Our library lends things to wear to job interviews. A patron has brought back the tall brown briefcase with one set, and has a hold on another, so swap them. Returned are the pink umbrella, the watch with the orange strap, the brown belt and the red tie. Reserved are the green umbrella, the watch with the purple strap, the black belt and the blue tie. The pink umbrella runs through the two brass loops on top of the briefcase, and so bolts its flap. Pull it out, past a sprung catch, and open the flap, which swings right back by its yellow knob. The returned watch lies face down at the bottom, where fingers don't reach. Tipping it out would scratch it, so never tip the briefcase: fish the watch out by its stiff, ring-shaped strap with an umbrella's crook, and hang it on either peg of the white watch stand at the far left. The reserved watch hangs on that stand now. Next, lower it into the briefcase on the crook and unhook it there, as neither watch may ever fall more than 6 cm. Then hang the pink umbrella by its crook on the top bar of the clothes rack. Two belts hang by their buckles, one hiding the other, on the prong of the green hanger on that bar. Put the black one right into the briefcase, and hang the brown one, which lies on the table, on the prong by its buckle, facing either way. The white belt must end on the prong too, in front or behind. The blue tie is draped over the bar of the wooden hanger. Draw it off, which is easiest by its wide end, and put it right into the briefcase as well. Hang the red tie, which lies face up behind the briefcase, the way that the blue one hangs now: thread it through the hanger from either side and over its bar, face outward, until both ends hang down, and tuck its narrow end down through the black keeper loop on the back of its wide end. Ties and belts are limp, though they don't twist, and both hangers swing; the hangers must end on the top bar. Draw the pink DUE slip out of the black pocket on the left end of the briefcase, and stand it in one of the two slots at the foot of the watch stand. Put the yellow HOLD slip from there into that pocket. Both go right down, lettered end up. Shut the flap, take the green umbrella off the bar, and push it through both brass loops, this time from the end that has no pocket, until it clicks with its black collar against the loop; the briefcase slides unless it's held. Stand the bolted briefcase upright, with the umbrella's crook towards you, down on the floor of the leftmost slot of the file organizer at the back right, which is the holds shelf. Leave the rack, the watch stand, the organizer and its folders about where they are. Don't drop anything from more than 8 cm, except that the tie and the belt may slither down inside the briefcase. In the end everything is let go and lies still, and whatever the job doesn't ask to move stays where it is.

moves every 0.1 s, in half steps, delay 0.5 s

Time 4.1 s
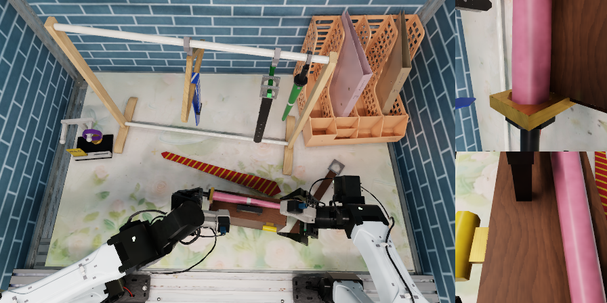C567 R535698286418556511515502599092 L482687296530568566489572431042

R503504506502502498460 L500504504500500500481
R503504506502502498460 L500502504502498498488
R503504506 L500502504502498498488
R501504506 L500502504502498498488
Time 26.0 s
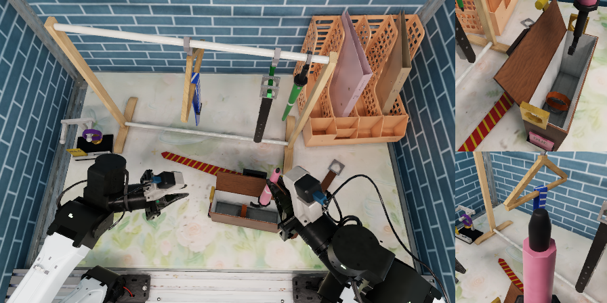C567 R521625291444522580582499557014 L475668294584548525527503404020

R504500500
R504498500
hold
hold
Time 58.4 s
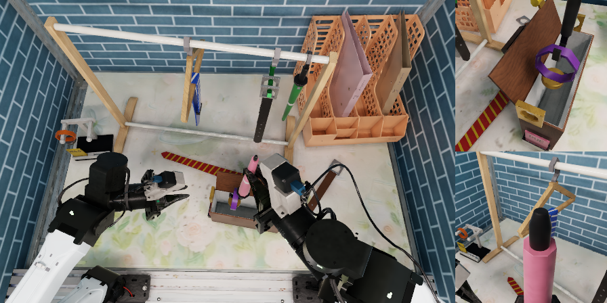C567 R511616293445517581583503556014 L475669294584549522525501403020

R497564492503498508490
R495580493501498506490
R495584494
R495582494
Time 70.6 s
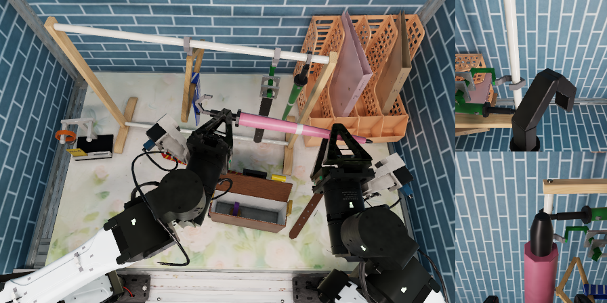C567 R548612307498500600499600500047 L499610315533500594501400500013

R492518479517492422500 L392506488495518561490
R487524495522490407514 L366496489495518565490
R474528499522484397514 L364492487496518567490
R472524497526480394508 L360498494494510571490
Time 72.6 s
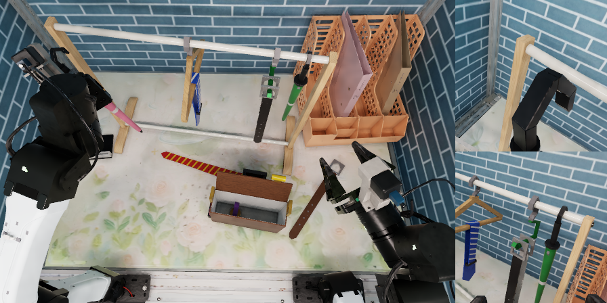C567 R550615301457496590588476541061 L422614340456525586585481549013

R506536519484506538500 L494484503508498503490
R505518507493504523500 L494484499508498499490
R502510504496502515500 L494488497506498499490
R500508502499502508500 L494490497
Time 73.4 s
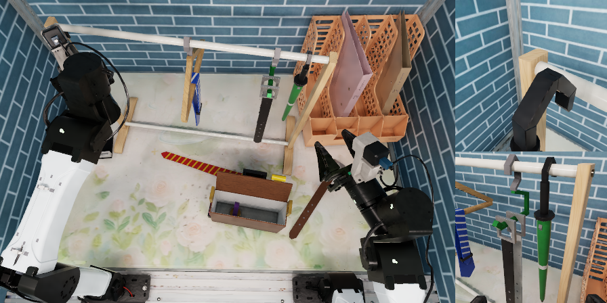C567 R554629314459501591591498541061 L415620355441517579581503559013

R500508502 L496492496
R500504502 L496496496
L498496496
L497498494
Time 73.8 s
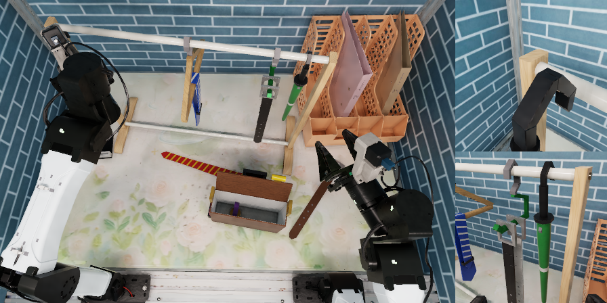C567 R554630314459500591591500541061 L415620355441516579581503559013

L497498494
L498500496
L498500496
L498500496
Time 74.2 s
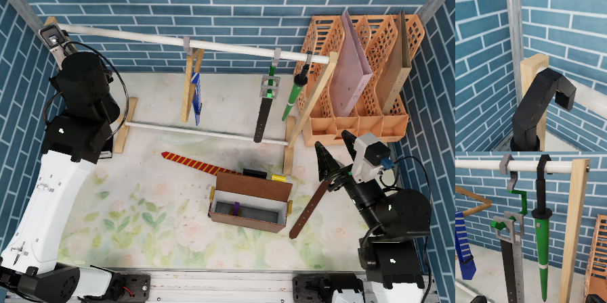C567 R554630315460500592592501540061 L415619355441515579581502559013

L500500496
hold
hold
L500506500
L500506502
L500506502
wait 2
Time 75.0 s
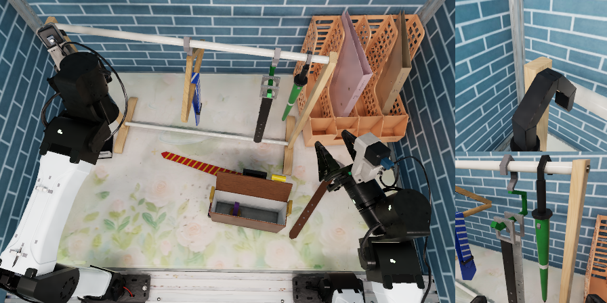C567 R554630315460500592592502540061 L414618354441515579580501560013

hold
hold
hold
L504500520
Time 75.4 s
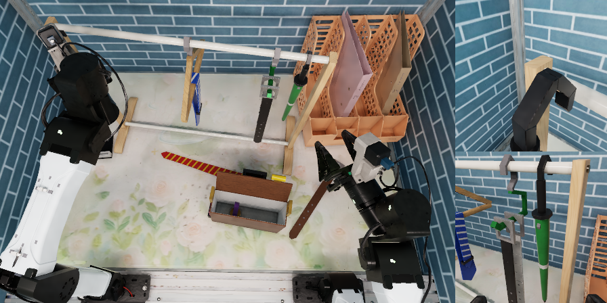C567 R554630315460500592592502540061 L414619354441515579580502560013

L508500537500502502490
L511500557
L514502571502502502490
L513508565
L512512553
L511510543504504500490
L510508539506504499490
L509508525508504499490
L506514513508504499490
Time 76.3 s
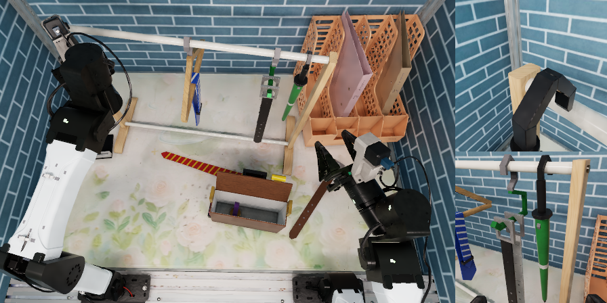C567 R554630315460500592592502540061 L415619360440514579580502560013

L508534515502502498490
L506542517
L505532511
L505528509
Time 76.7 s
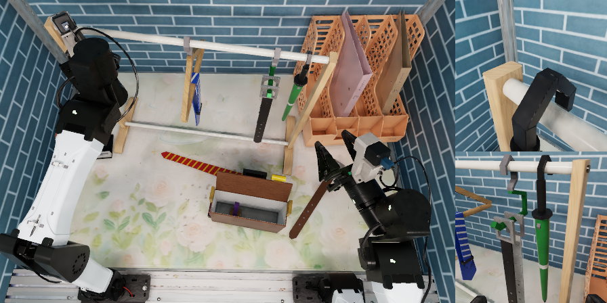C567 R554630315460500592592502540061 L415621365440513579580502561013

L503524506492500499490
L503522506492500499490
L503522506492500499490
L503522506492500499490
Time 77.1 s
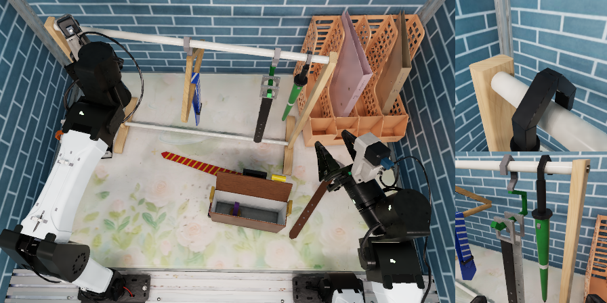C567 R554630315460500592592502540061 L416624367440511579580499560013

L503520506492500501490
L503518506492500501490
L503510506
L503506506
L503504506
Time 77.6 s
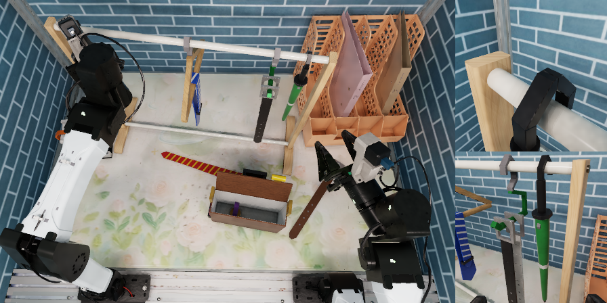C567 R554630315460500592592502540061 L416625367441511580580499560013

L502502504
hold
hold
hold
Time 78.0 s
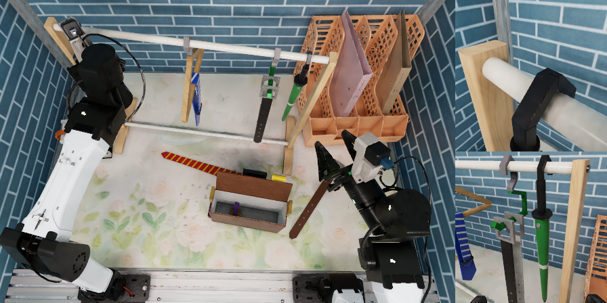C567 R554630315460500592592502540061 L416627367440513579580501560013

L502498500502500500528
L500500500502500500528
L500498500502500500520
hold
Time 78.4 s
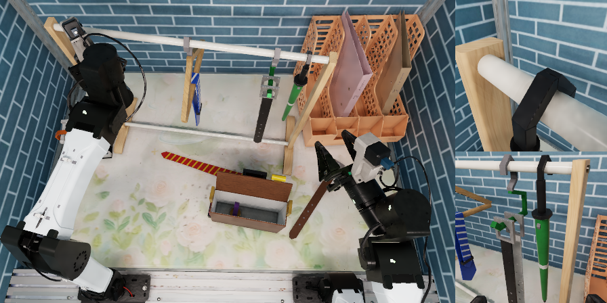C567 R554630315460500592592502540061 L416627368440514579580501560013

hold
hold
L512500479498496500500
L521500455496492502500
L541498433496498500500
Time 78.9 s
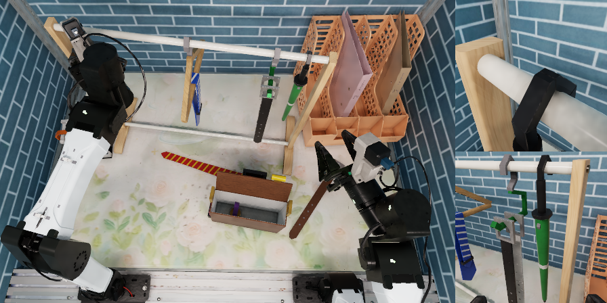C567 R554630315460500592592502540061 L416627368440514579580501560039

L556490413498504500500
L572466407508532499500
L582450408518554498500
L584458410520576498500
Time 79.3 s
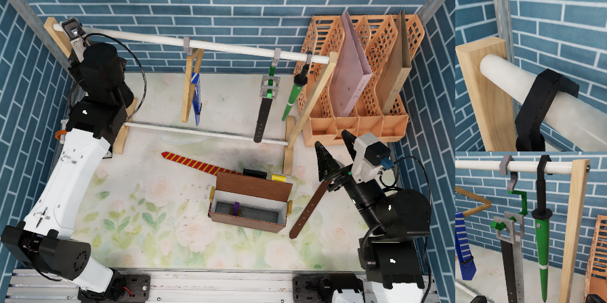C567 R554630315460500592592502540061 L416627367439514578579502561039

L591464415518588500500
L587478416516592500500
L587486416514592502500
L587492414514592502500
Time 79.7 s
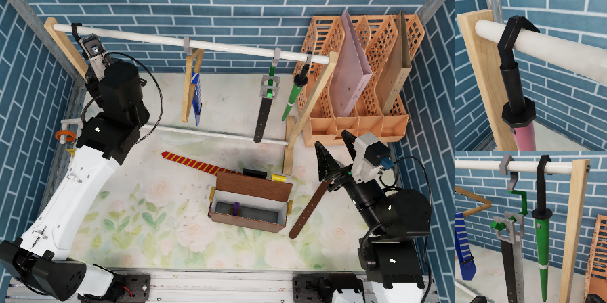C567 R554630315460500592592502540061 L428629357446515583584505554039

L588490409515592504500
L584490410516582502500
L586490410516572502500
L602494424516556502522
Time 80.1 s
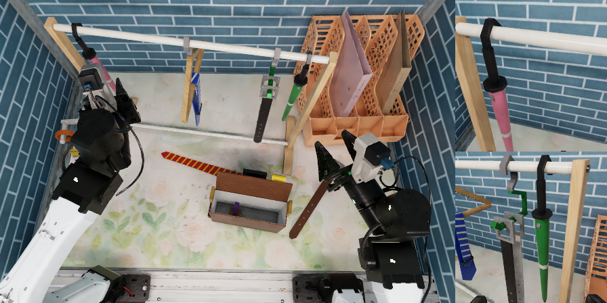C567 R554630315460500592592502540061 L437627341480510597598500520039

L616496436516542500522
L633496463514518496511
L627496487509494495500
L627496500507482493500
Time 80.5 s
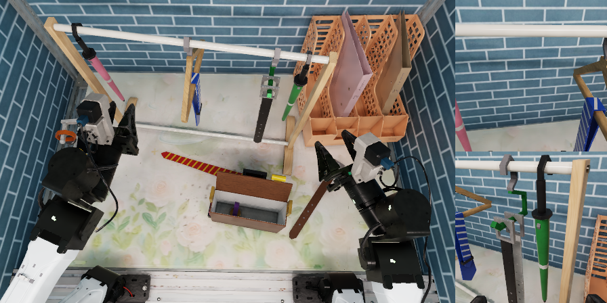C567 R554630315460500592592502540061 L446628328518505598598500482039

L621494502507478491500
L615488503509474489500
L609472504512472483500
L606480526510464483500
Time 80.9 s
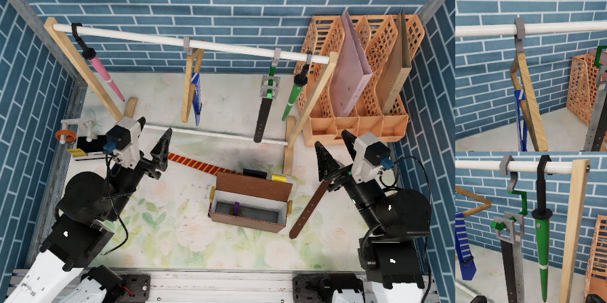C567 R554630315460500592592502540061 L467629318541501591591500459061

L604502545507460487500
L593514558505460491500
L583518561505462491500
L552500546505474491500
